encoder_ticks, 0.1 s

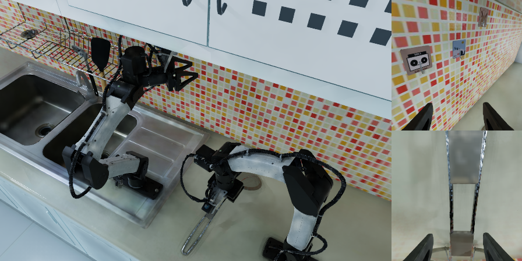R joints 80 98 69 -63 9 -91, 79 -26 73, 15 -5 -99, 16 99 -2, 59. L joints 3 44 61 -18 47 0, 238 198 421, 71 -71 -1, -71 -71 2, 61. Camera -441 -187 994, 59 32 -74, 48 -88 0
2956,3158,2838,1331,2152,1013,59,2077,2545,2741,1843,2587,2044,61

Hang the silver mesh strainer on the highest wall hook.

2958,3161,2829,1349,2166,1021,60,2077,2545,2741,1843,2587,2044,61
